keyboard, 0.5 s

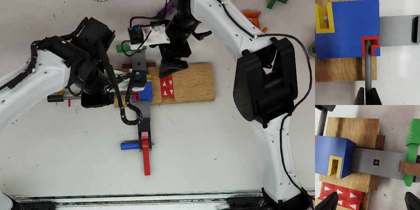R 33 795 380, -40 88 -26, -24 17 96, 92. L -85 793 278, 29 96 2, 5 0 -100, 7. Camera 854, 4 95 31, 100 -4 0

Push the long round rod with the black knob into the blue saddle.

L> d13 w1 q1 x7
